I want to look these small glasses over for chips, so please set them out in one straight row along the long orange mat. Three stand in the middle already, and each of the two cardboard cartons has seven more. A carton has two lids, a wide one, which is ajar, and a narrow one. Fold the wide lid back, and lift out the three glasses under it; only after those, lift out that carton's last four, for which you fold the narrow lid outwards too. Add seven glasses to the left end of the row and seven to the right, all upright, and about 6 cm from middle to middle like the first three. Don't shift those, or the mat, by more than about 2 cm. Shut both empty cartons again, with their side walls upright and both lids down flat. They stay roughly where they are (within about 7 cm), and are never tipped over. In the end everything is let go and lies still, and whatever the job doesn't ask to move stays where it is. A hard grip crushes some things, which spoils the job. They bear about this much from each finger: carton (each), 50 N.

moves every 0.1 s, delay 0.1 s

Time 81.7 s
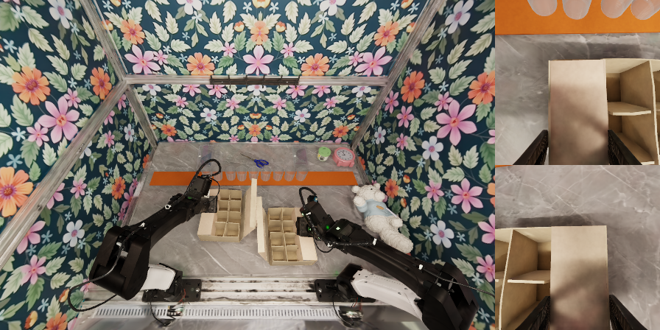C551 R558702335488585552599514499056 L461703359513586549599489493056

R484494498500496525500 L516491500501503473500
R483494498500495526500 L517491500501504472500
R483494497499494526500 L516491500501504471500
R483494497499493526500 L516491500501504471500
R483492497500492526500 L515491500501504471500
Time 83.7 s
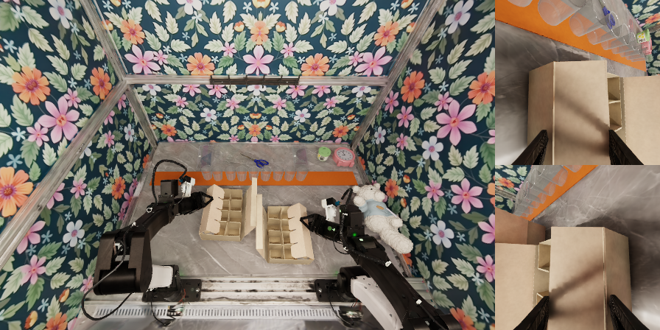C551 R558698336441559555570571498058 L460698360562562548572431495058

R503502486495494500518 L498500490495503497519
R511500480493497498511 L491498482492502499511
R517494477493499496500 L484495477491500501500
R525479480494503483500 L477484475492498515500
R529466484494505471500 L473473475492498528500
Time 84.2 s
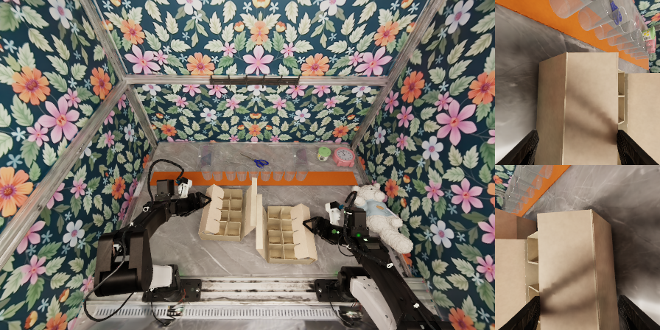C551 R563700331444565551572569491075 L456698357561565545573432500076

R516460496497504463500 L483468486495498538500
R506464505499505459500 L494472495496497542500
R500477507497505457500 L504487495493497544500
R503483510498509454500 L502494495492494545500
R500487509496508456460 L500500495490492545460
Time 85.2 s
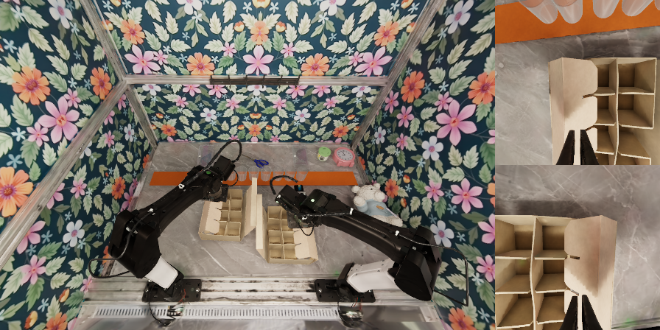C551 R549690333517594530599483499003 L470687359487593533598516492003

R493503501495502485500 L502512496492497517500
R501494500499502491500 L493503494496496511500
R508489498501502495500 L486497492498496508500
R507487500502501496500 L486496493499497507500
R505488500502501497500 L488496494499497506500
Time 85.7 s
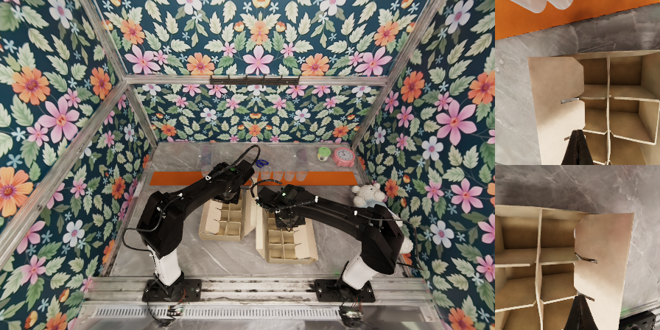C551 R545694333530593522595469500000 L475692359474593526595530490000

R505488501502501497500 L489496495499497505500
R504490501502501498500 L491497496499498504500
R504494500 L495497497
R503497499 L497498498
R501498499
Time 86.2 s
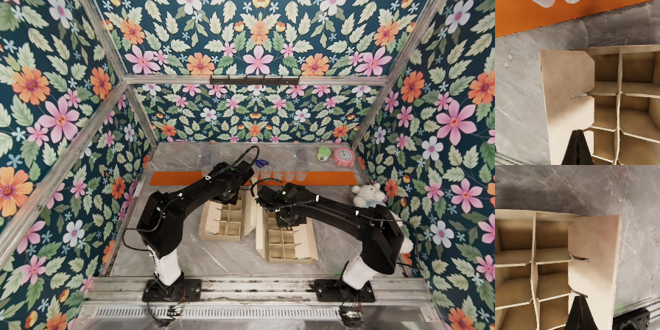C551 R547692333533592523594466498000 L472691357469592525594534492000

hold
hold
hold
hold
hold
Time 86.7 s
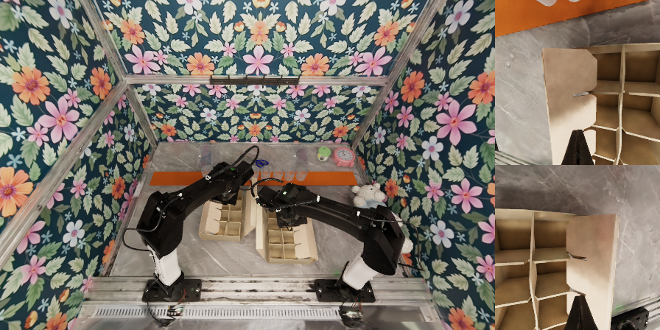C551 R547691333533591523594466498000 L472691357468592525593535492000

hold
R509507501 L493503502502500499500
R518514501501501502500 L485506504503501498500
R528516499 L476507503
R533514500500499500500 L470506502501502500500
R530508502 L472503503
R530505503499496499500 L473502503500503500500
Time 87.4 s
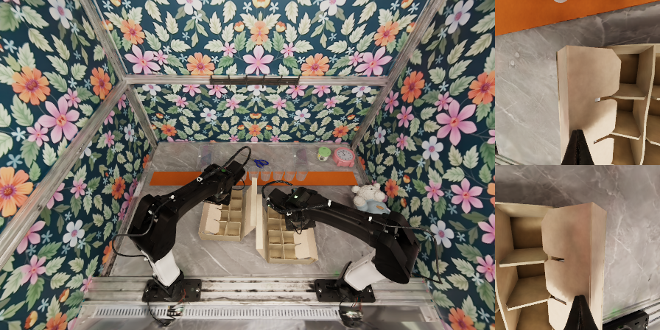C551 R555694332532592523595468496000 L464692358469591526594534494000

R531506503499496498500 L473504503500503500500
R532508503499496498500 L472506503501503499500
R531511501499497498500 L473509503501503499500
R530513500 L474511503501503499500
R520511499499498499500 L477514502
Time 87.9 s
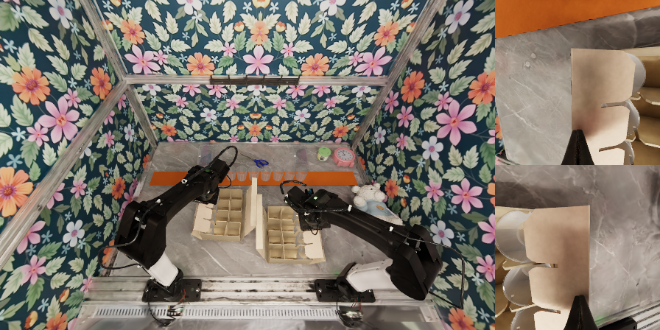C551 R569696331532592523595468495000 L451693359468591527594535495000

R511508499499499499500 L478516500499502499500
R504506499498500499500 L486513498
R504506497498502498500 L494509497498501498500
R493497494499504499532 L500506495498500498500
R482488492500507501532 L500506492497499498500
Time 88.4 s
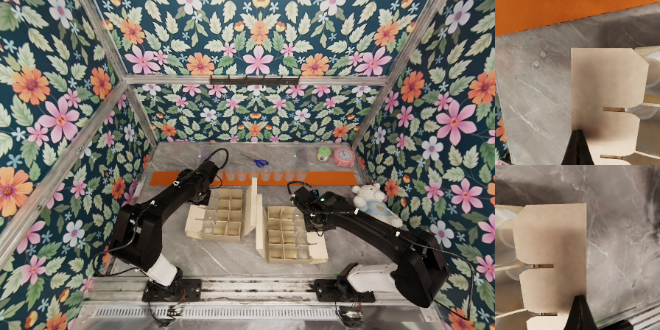C551 R572696331533592523594468494005 L444696359467591526593536495000

R467485478507507507521 L513498490499498496532
R458486465514507514500 L525489488500496495532
R454492450516505519500 L539485473507496487521
R454495446516504521500 L548482461513497481500
R471514458510502513500 L548487446516499477500
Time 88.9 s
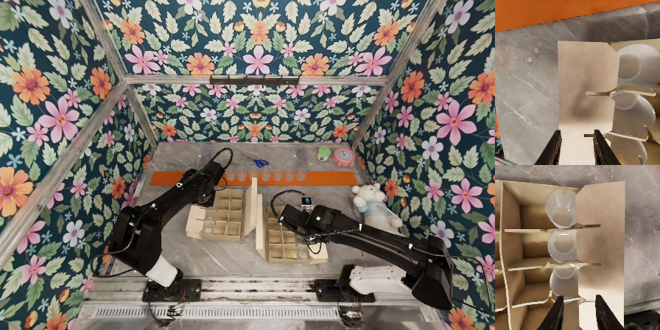C551 R555690319517591537599484494031 L452692355471591529595531497031

R487532471505499504500 L547492443517500476500
R500531489502502499500 L533515455510502483500
R499518498 L520534468503503491500
R495507503502502501500 L507533486499500496500
R497505503 L505521496
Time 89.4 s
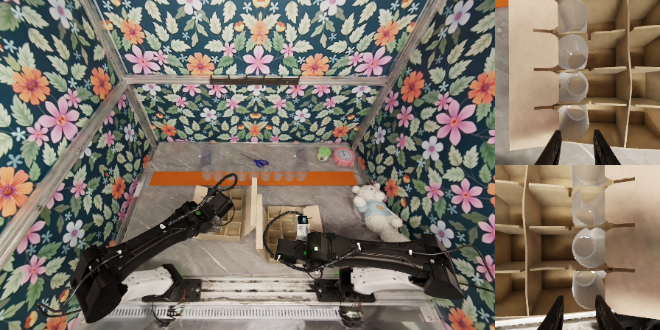C551 R550696309510590542599490496031 L464693334491590543599513494031

R499505502 L507507502502500496500
R500505501 L507505502501500497500
R501504500 L505506500
R501502500 L502505499
L501505498
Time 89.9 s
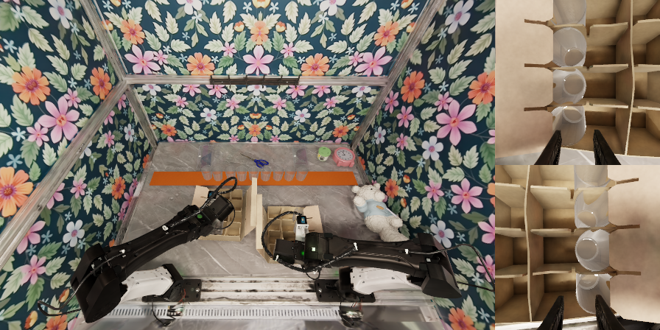C551 R549697309511590543599490495031 L465695334492589544599511495031

L500504498
L501502499
hold
hold
hold
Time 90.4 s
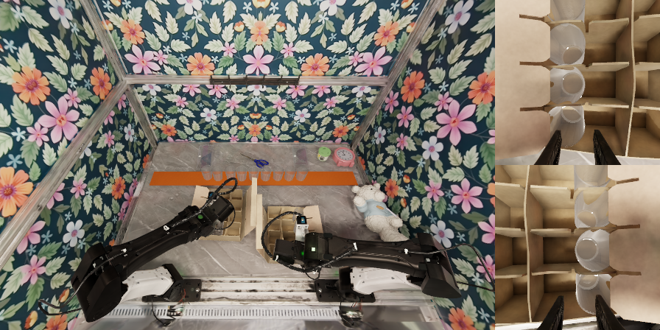C551 R549697309511590543599490495031 L466696334493590544599511495031

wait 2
R497509501500500502500 L504509503501501499500
R494518502500500503500 L509518506
R496522501 L506524504
R496521501500500502500 L503523502500501500500
R497513500500500501500 L500515500
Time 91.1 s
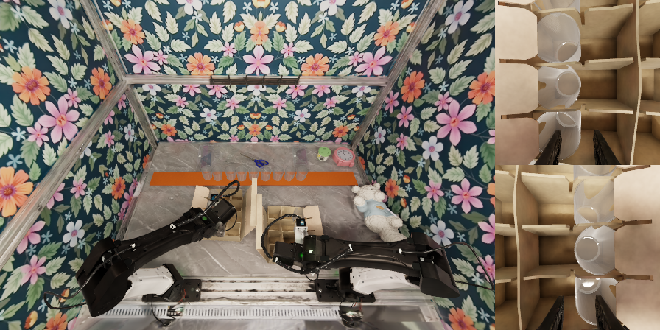C551 R549702309511590543599490495031 L466702334492590542599512494031

R499509500 L500509500500500500500
R499504500 L500504501
R499502501 L501502501
hold
hold
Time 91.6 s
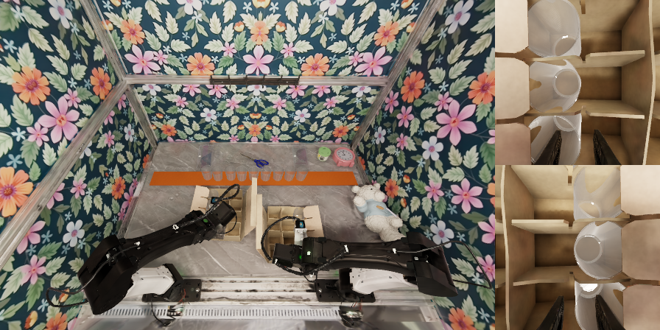C551 R549705309512590543599489495031 L466705334492590542599512494031

R499500500500500501474 L500500500501500500474
R499500500499500500474 L500500500501500500474
R499500500499500500488 L499500500501500500488
hold
hold
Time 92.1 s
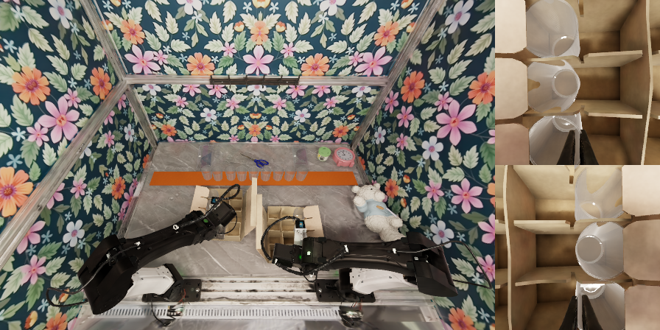C551 R549705309511590543599490495005 L467705334492590542599512493005

hold
R499500499500500500506 L498500500500499500506
L498500500
R492498500 L504499499
R486497500 L510498498499498501500
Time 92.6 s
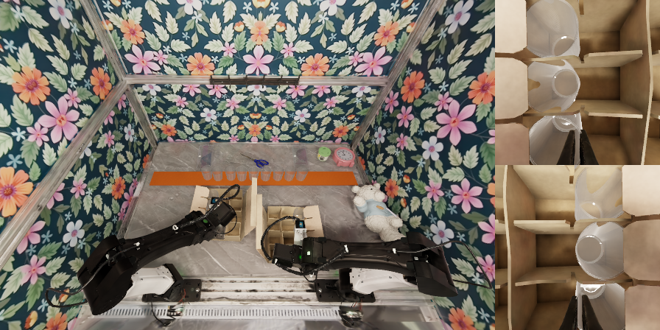C551 R549705309512590543599489495005 L467705334492590543599511494005

R486491501499500498500 L510493498498499503500
R488486501499500499500 L510489498496500503500
R491472501499500499500 L508475498495500502500
R498461501499500496500 L505462499496500502500
R500452500499500495500 L504452499497500502500
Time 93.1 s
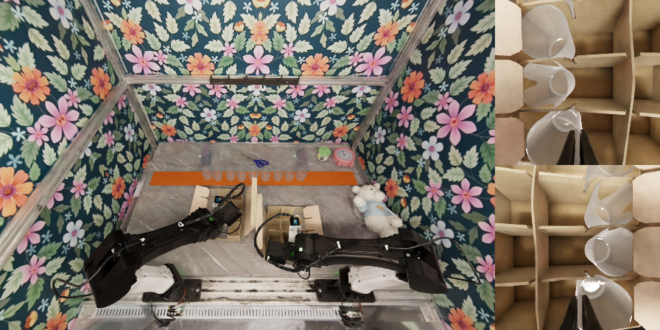C551 R544701310513590542599488496005 L470702334490590542599514494005

R503449499499500495500 L502448496497500503500
R504450498499497495500 L503446496497504502500
R503451499499494495500 L504445498497507502500
R502457513499486498500 L503449512499515499500
R501462527500480500500 L502453524499524497500
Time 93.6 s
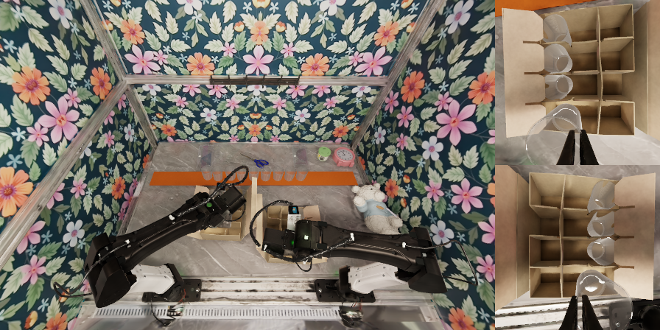C551 R540681311510590542599490499005 L474681335493590542599512491005

R508475548501474503500 L490469546501532497500
R509482562503468506500 L482479562503539496500
R512489568504463505500 L475490568503544498500
R513495568504458502500 L477492569504548499500
R512498568505455500500 L479492571505550499500
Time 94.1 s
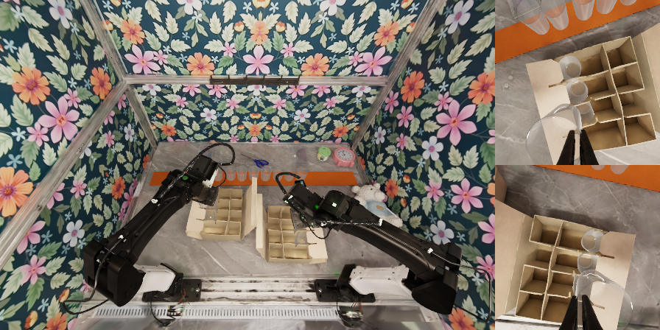C551 R550674332499591542598492519005 L462675355506592539593508465006

R512498569506455501500 L478490571506550499500
R511500570506457501500 L475494573507544498500
R511497572507460501500 L473498572507538498500
R511495575508465503500 L473507571506529498500
R512495575508470504500 L473514572506521497500
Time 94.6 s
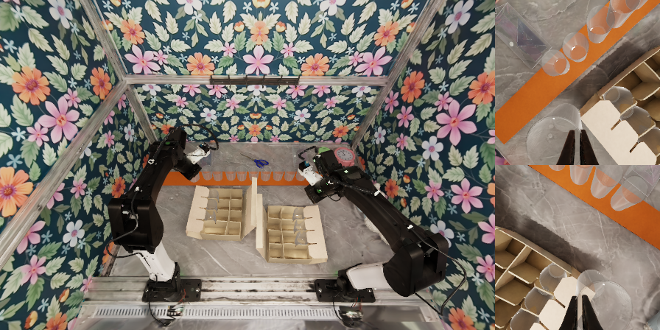C551 R564679358488593535584491553005 L446678385521592533571509430006

R514499572507473505500 L482522552504514497500
R515502569505475505500 L489527532502508496500
R516502571506478505500 L500516513501506496500
R516502572507480504500 L504503510503505496500
R511509554506486504500 L505497508504504496500
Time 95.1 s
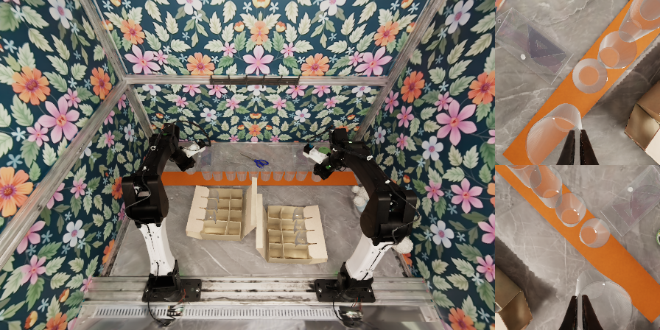C551 R576683388478592532570491571006 L438689400524592531563509423006

R505516535504492504500 L505496507503503496500
R497511514502495504500 L505496506503503496500
R494501510503496504500 L504497505502503496500
R492494509505497504500 L503497505502502496500
R492492509505497505500 L502497505502501497500
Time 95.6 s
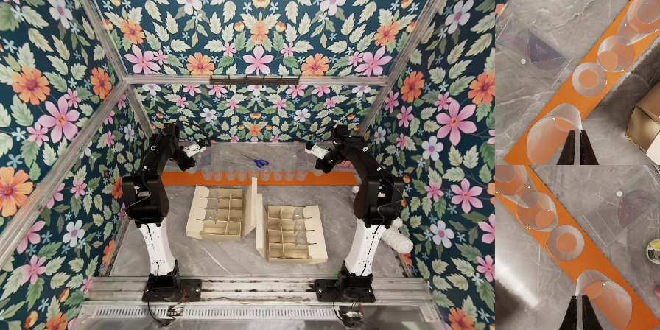C551 R581690398477592530565492576006 L439689401526591531562509422006

R491492509505497505500 L500497504
R492492508504498505500 L500496503
R493493507504498504500 L500497502
R495494505503499502500 L500498501
R497497503 L499498501
